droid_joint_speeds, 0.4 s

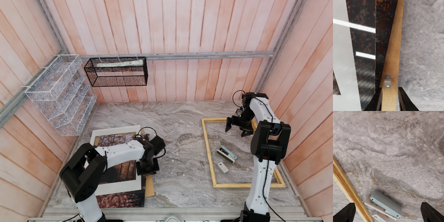R joints -11 131 119 -82 -12 1, 427 -353 79, -3 22 -98, -23 -95 -20, 87. L joints -41 102 63 -52 0 -55, 226 108 17, -1 1 -100, 25 -97 -1, 21. Camera -123 -7 828, 70 3 -72, 1 -100 -3

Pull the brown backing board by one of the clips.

[0.00, 0.00, -0.01, 0.00, 0.00, 0.00, 0.03, 0.01, 0.00, -0.01, 0.01, 0.00, 0.00, 0.92]
